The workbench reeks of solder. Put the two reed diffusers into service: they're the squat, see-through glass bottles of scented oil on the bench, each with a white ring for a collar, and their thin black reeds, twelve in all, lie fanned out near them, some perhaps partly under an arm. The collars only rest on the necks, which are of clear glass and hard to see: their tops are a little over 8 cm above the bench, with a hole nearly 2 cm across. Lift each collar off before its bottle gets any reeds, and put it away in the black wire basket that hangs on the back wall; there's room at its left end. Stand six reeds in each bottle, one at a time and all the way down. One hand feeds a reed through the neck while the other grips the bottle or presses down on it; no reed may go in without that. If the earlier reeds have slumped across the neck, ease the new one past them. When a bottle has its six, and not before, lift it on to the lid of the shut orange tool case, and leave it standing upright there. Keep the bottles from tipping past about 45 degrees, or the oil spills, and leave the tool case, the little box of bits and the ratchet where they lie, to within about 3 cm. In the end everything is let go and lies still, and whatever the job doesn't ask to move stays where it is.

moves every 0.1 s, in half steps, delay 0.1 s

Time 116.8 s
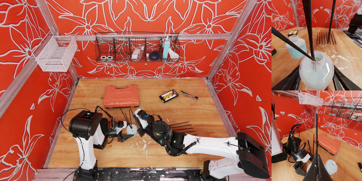C550 R497665342435516574573489567003 L495708342595518523524499403068

R484442511509512533499
R483432507509510535499 L500504498
R483432507509508533499
R483432507509508533499 L500504498
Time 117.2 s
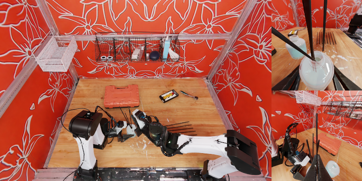C550 R495667343436515576575489565003 L495708342595518523524499403068

R481434506509508533499 L500504498
R480432504508506531499 L500504498
R484432501506504531499 L500504498
R485432499506502529499 L500504498
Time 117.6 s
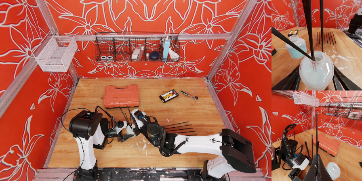C550 R494667345438512578577490563003 L495708342595518523524499403068

R487432496506500529499 L500504498
R487432496506500529499 L500504498
R487432496506500529499 L500504498
R487434496505500527499 L500504498
